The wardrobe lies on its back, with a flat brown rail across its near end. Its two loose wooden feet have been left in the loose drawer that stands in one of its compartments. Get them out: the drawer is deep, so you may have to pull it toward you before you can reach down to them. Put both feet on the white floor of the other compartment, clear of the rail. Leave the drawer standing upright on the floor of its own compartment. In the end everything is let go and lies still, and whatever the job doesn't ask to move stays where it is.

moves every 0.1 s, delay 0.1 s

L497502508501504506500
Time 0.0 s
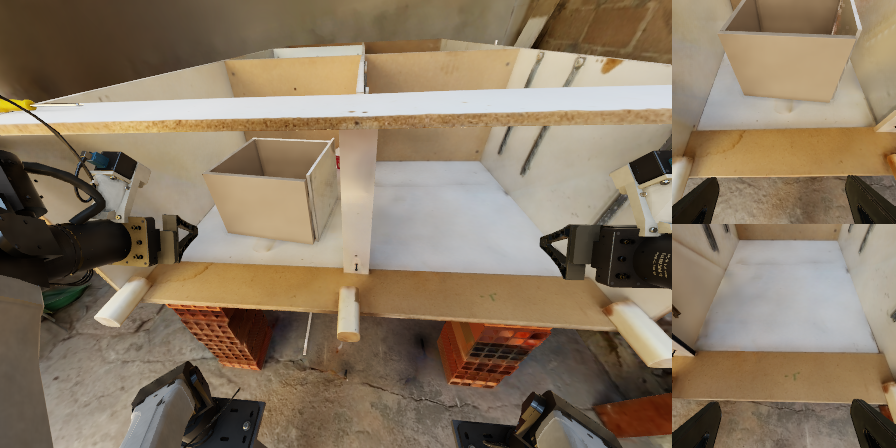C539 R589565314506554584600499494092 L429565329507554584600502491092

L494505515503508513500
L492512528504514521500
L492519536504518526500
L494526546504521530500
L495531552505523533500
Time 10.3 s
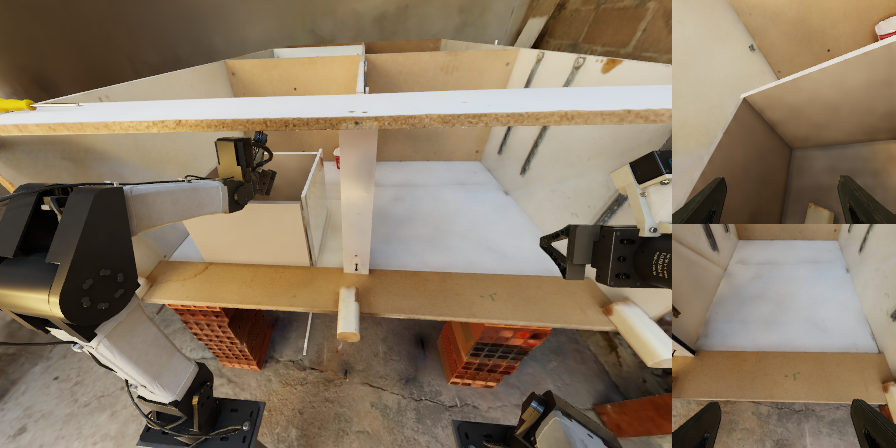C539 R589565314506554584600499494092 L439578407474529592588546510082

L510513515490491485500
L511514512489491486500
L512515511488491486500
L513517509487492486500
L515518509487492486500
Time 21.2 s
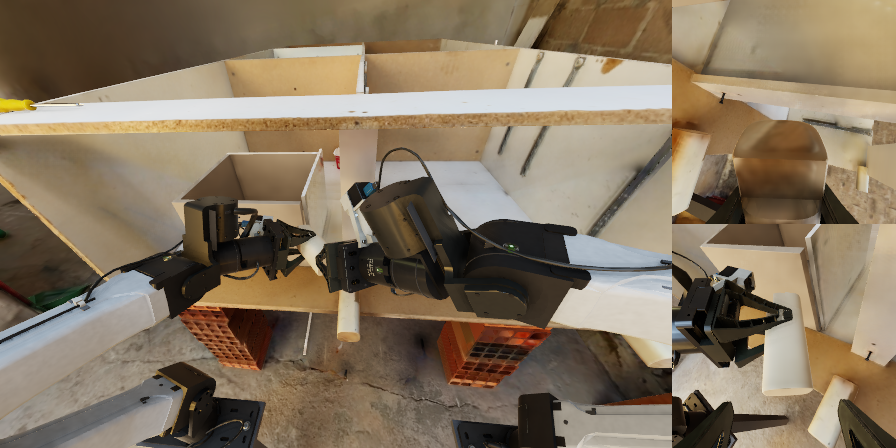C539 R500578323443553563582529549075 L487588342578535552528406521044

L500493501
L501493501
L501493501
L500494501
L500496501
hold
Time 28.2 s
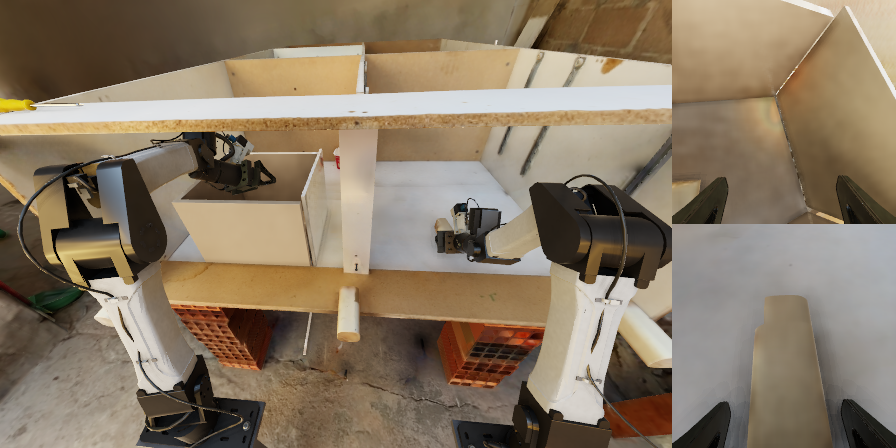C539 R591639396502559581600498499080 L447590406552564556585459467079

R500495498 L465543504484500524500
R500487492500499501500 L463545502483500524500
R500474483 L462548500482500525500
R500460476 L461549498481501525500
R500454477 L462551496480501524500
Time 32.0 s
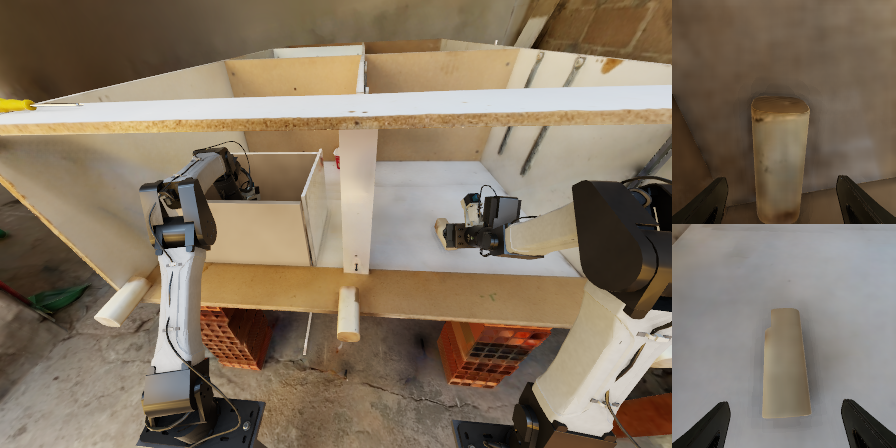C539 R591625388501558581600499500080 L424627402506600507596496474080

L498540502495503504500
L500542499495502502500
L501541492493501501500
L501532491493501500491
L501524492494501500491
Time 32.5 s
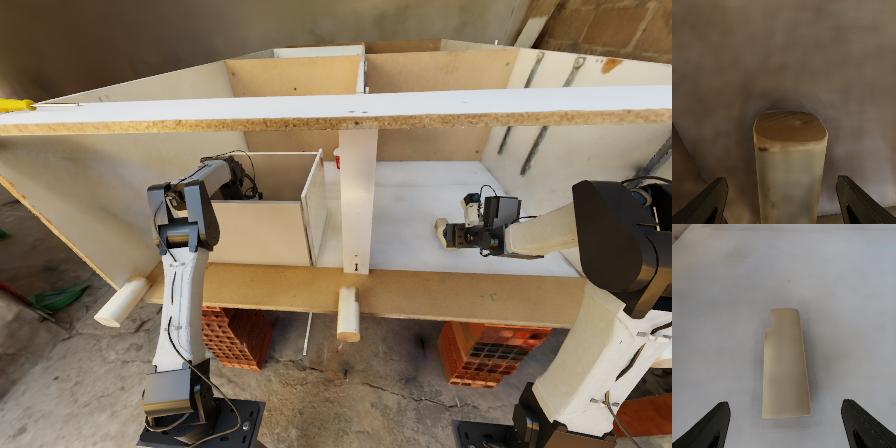C539 R591625388501558581600499500080 L423634404502600507596500472078

L501520494495501500495
L501520494495501500500
L501520494495501499500
L501520494495501499500
L501517494496500499460
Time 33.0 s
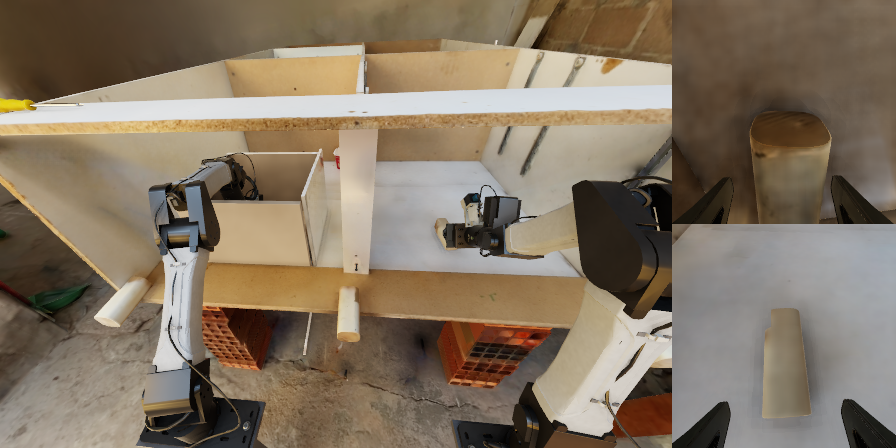C539 R591625388501558581600499500080 L423637403502600504596500471072

L501511496497500500460
L500503499499500500460
L500502499500500500460
L500502500500500500460
L500502499499500500460
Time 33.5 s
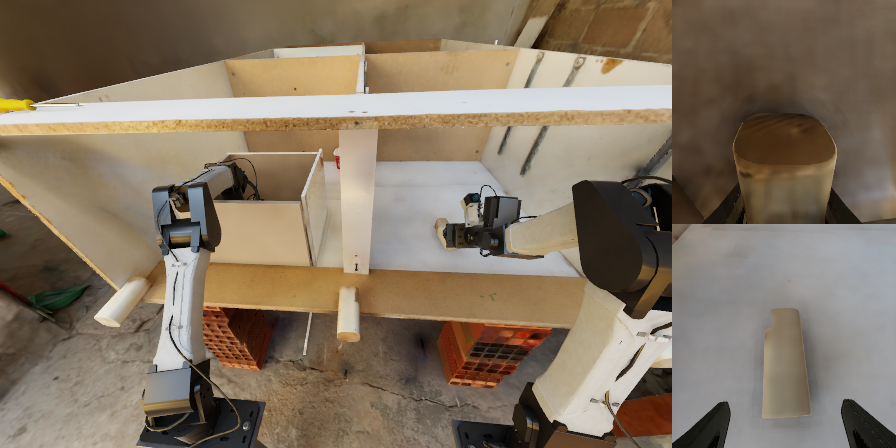C539 R591625388501558581600499500080 L423639403502600503596499471047

L500502499
L500502499
L500502499
hold
L500502499
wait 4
L501491498500500499490
L503481497499500498490
L507470506504499495490
L511460517510498492490
L518449526517496486490
L524440528521494481490
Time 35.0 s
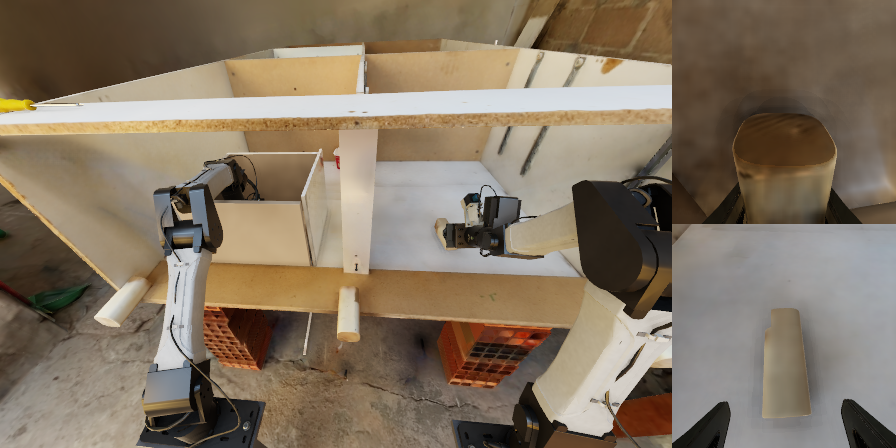C539 R591625388501558581600499500080 L425635403506600502596495471047

L529432523522491476490
L532418522526490472490
L532406514526489470490
L530401509526489468490
L527405503523489468490
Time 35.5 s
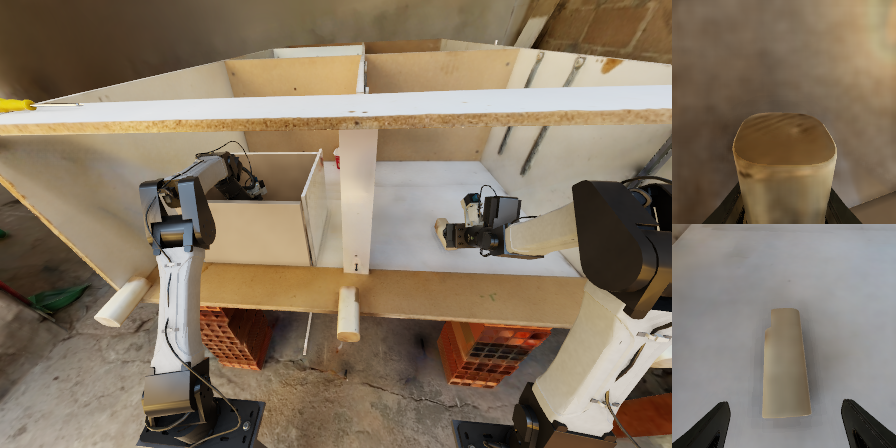C539 R591625388501558581600499500080 L435624410529593523594476476047

L527412499520490467490
L527417495518492467490
L526418492517493467490
L524418489516494468490
L523417487516495469490
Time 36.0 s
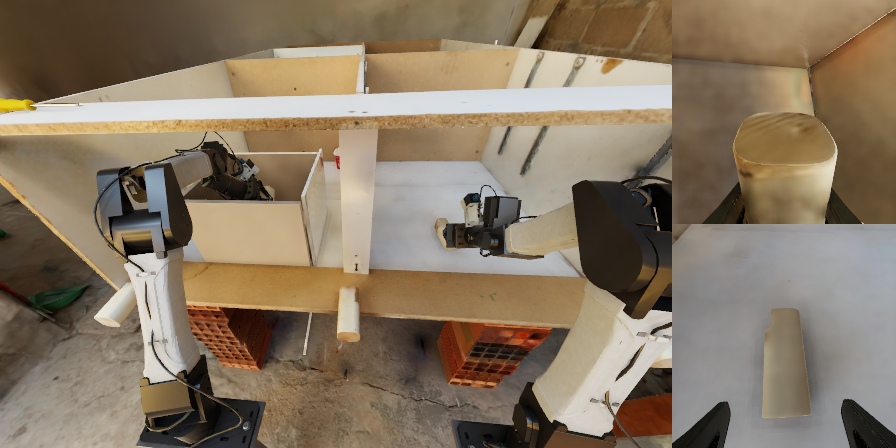C539 R591625388501558581600499500080 L444605412555568548583448479047

L521419485515496471490
L520422482513498471490
L519425480511499472490
L517428478510500473490
R492497495499500501495 L516430476509501475490
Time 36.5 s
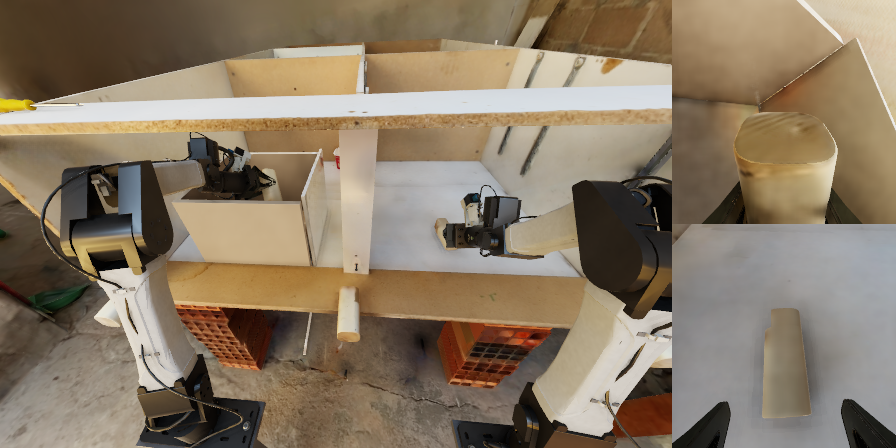C539 R591625388501558581600499500080 L451590412567541562566430474047

R485494490499499502495 L515432474509502477490
R471486483498498504500 L515434472508502478490
R460481478498497505500 L514437471507503479490
R447475472498496506500 L515438469505503479490
R442472468499496506500 L514440467504503480490
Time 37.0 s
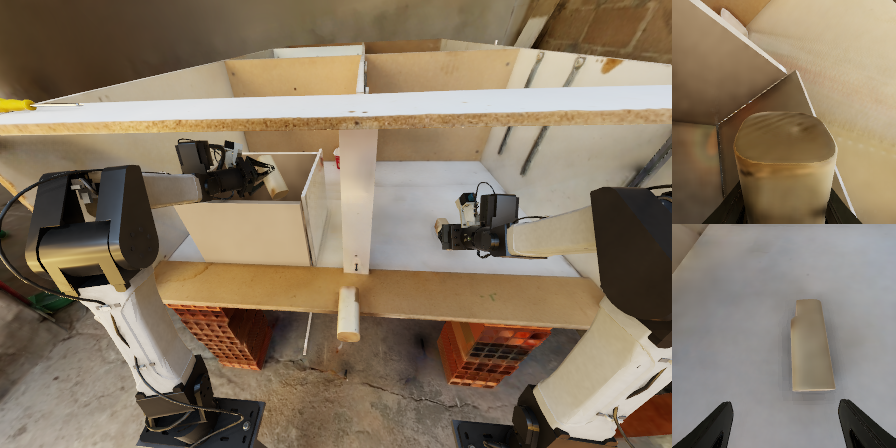C539 R579619379493561579600504505076 L454577407573517567549419467047

R440471465499496507500 L515442461503503481490
R441471463499496507500 L516444456503503482490
R442473462499496507500 L517450450502503484490
R442473462499496507500 L516456447500503485490
R444473462499496507500 L515464445498502488490
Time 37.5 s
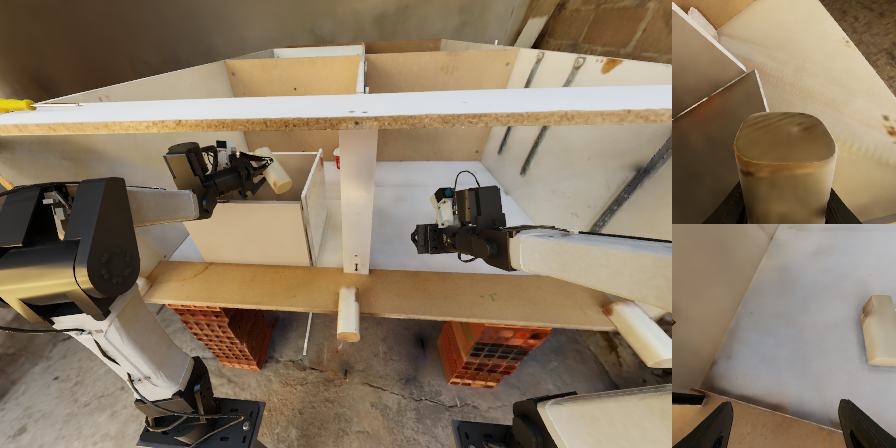C539 R555606364480561577598511517076 L458568396574503567533412467047

R445473462499496507500 L515471444495501489490
R446471463500496508500 L518481443492499491490
R445467464501496508500 L520487441490498493490
R444461465502496509500 L523495442488497496490
R443456465503496510500 L524500443488496497490
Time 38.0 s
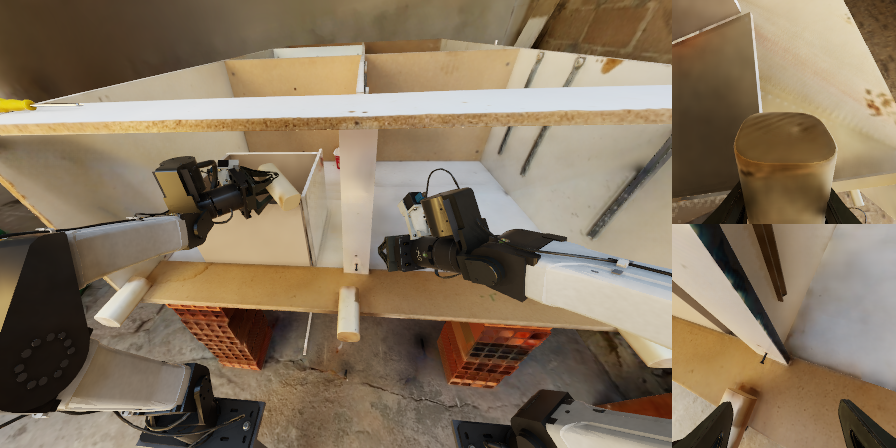C539 R527596342462561569592519534076 L468572372576510564522403489047

R446455467503496510500 L527508445487497499490
R449458467503495509500 L529514446486497500490
R457463472502496508500 L529514452487499500490
R462468476502497507500 L528515457487500500490
R470475483501498506500 L521505468492501500490
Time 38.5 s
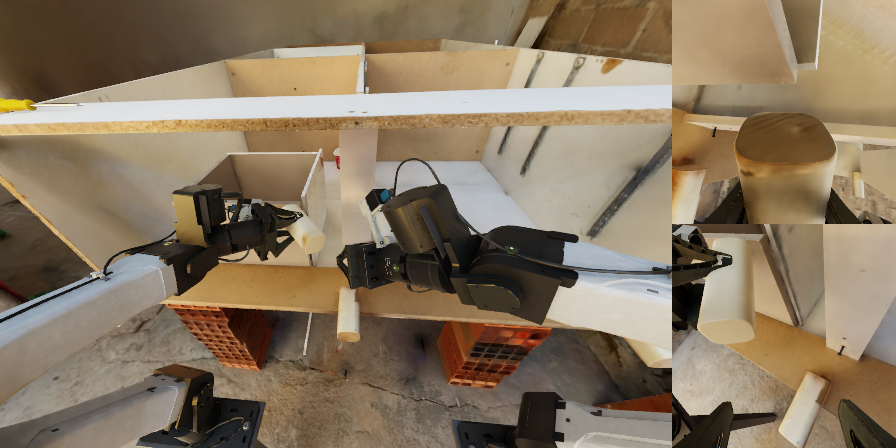C539 R506583326446555564584527547076 L483586349577532555527405516047

R475481487501498504500 L517498473496502499490
R484489495 L508488485
R489493500 L502484492503499497490
R493494504 L498481497505498496490
R494495504 L497481497505498496490
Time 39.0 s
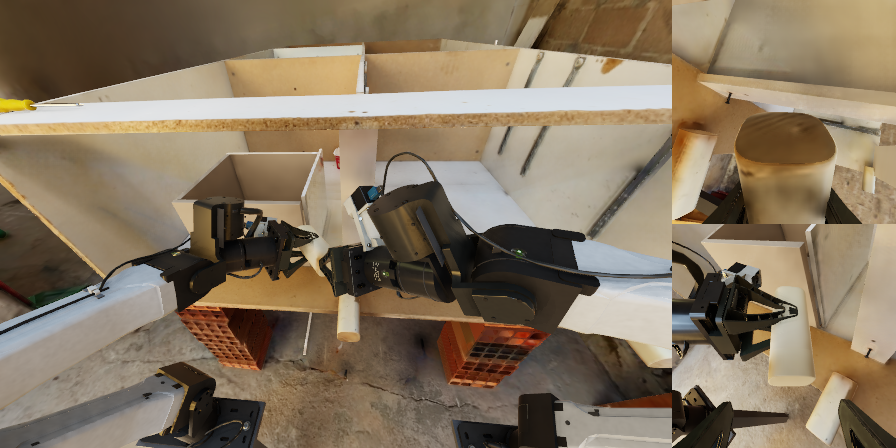C539 R501579322442553562581530550076 L488591343578538550530407523047

R493495504 L498480496505499496490
R493495504 L499479496505499496490
R495496503 L499482497504500497490
R498497502 L500488499503500498490
R499497501 L500492500
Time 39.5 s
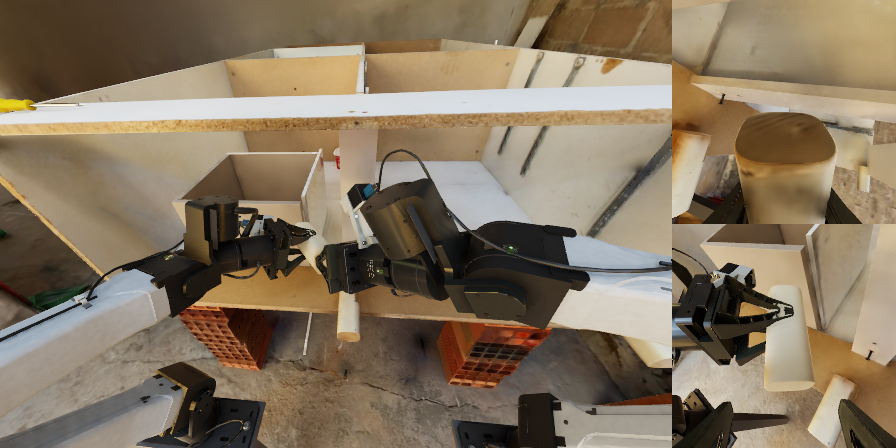C539 R500578323443553563582530549076 L487587342578534552528406520047

L500493500
L500494501
L500495501
L501495501
L501495501
L501496501
L501496501
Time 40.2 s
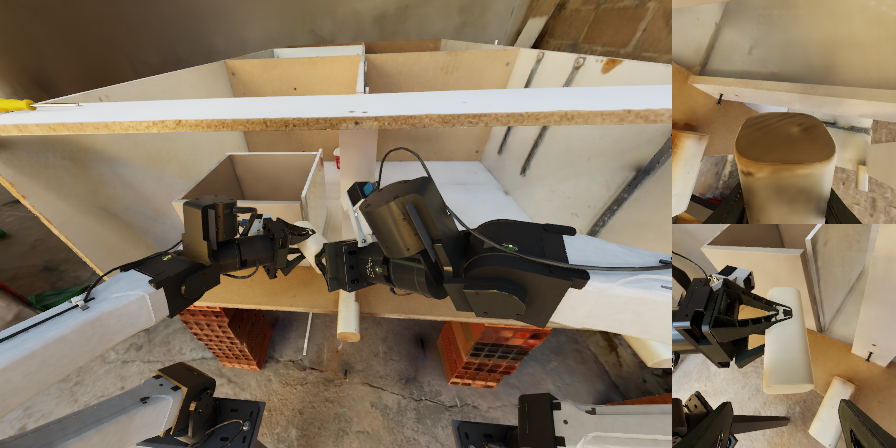C539 R499578323443552563582530549076 L487587342578534552527406520047

L501498500
hold
hold
hold
R492506507
R484511514501498501500
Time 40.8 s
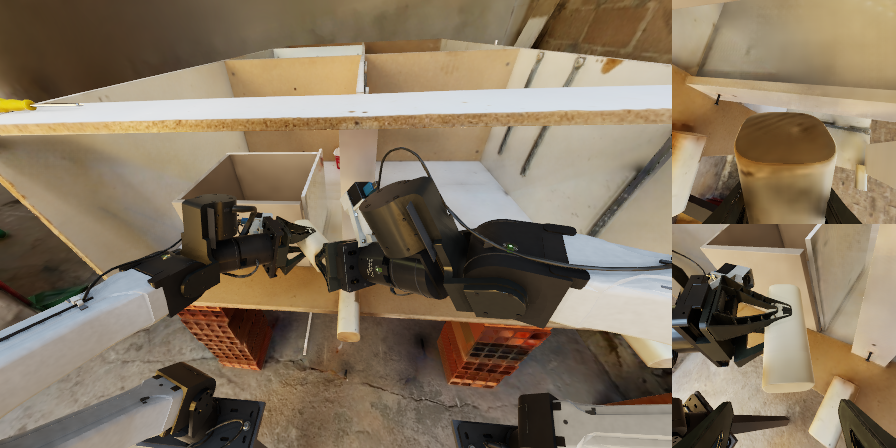C539 R499578323443553563582530549076 L487586342578533553527406519047

R480517521
R481523523500499499500
R487524521
R491522517499500497500
R496511511500499499491
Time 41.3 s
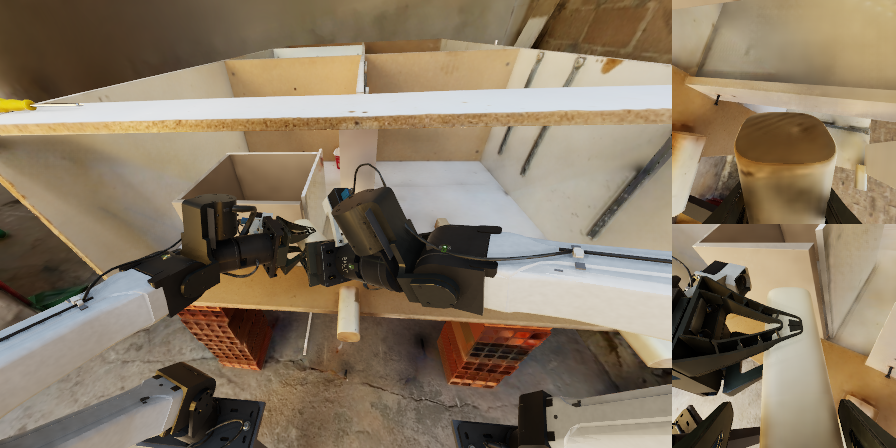C539 R491585331444553563582530548076 L487586342578533553527406519047

R499504506500499500491
R501500504
R501500504
R501500504
R501500503
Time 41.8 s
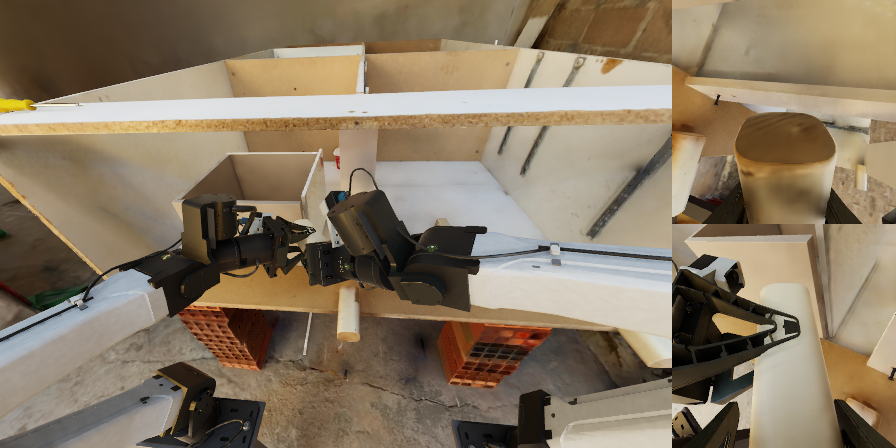C539 R490586332444553563582530548067 L487586342578533553527406519047

R500501502501499500460
R500501501500499499460
R500502500500499499460
R500502500500499500460
R500502500500499499460
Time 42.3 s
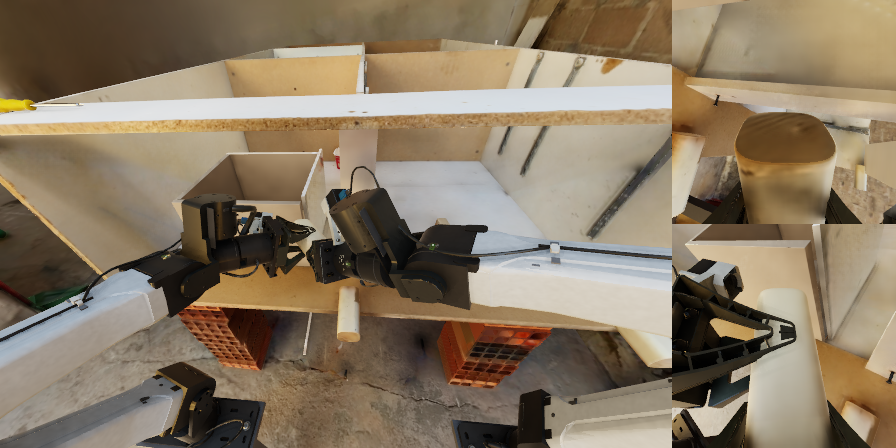C539 R491586333443552564582530548047 L487586343578533553527406519047

L500500500500500500535
L500500499500500500535
L500501499499500500528
hold
R502498500
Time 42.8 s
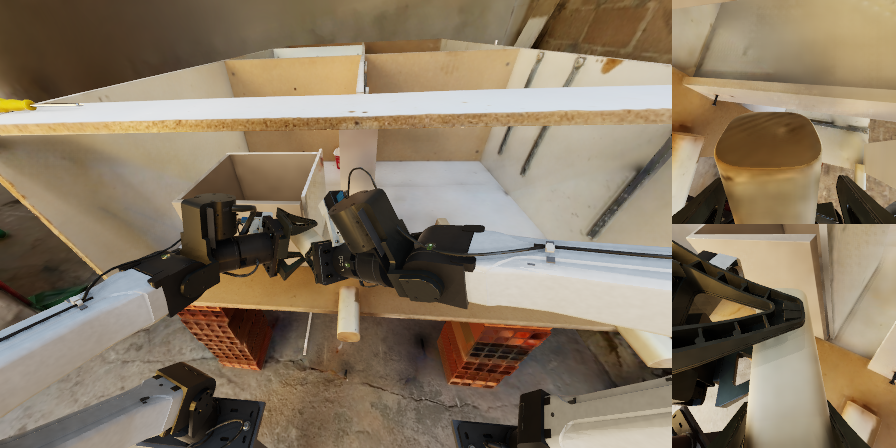C539 R490587332443553562581529550047 L488585342579532553527405519080

R502498500
R502498500
R508494494 L496499493499502500500
R515490488500503500490 L492497487500504500500
R525484483501502500490 L485491481502505500500
R532480481502502501490 L478487479503505500500
R542489483501503499490 L475485482504503500500
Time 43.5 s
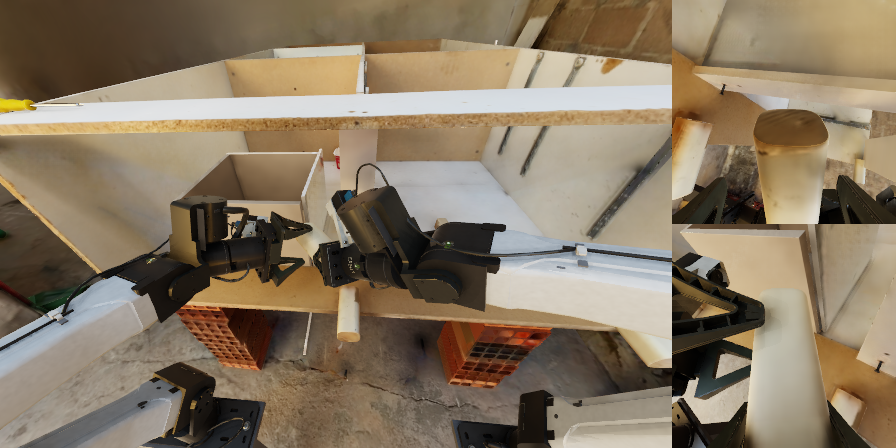C539 R497584328445555562583528549047 L483585337579535550528406522080

R549499487500503497490 L476484485505502499500
R558511496500505494490 L481487490504500499500
R563516502500506493490 L484491493503499500500
R560520508501506493490 L491494497
R554522512501506493490 L496497499
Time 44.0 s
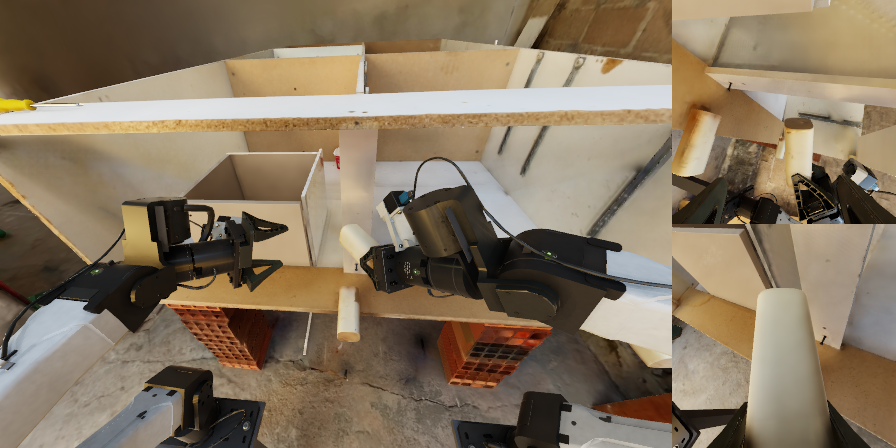C539 R522586328455559567589522539047 L474580333578533553526406520080

R544524518500504493490
R537525522500503492490 L498501500
R531525531501502492490 L498501501
R526525539501501492490 L498501501
R526533552500501492490
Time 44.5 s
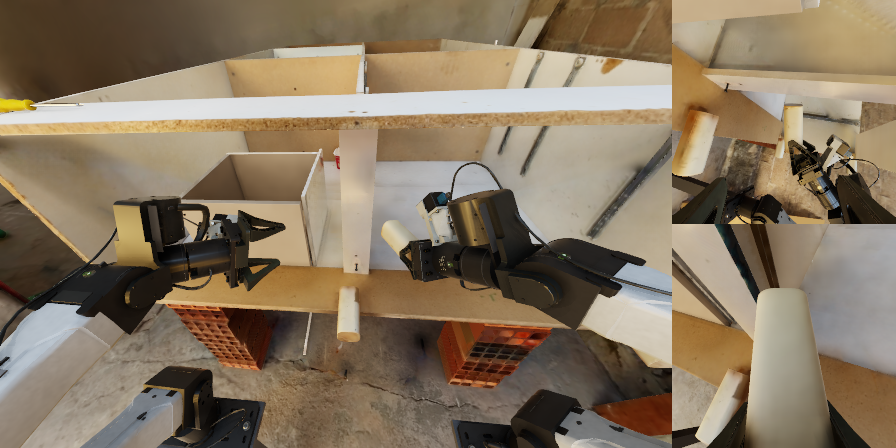C539 R541594341471560574595513527047 L474579332579532553526405518080

R527538561500501492490
R526542565499501493490
R523542566499500493490
R518533566502499495490
R515523568506498497490
